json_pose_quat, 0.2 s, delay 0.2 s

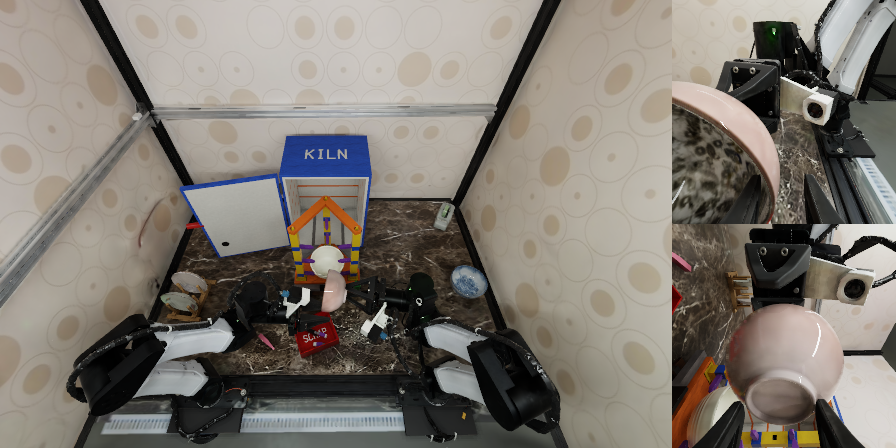R 203 -76 201, 18 98 0, 1 0 100, 50. L 150 -7 194, 0 -100 -7, -100 -1 2, 32. Camera -145 -36 907, 64 0 -77, -1 -100 0
{"right": {"position": [0.203, -0.076, 0.201], "rotation": [0.060, 0.065, 0.705, 0.703], "gripper": 0.050}, "left": {"position": [0.150, -0.007, 0.194], "rotation": [0.486, 0.524, -0.511, 0.477], "gripper": 0.032}}

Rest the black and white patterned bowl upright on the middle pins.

{"right": {"gripper": 0.040}, "left": {"position": [0.156, -0.017, 0.205], "rotation": [0.481, 0.516, -0.507, 0.496]}}
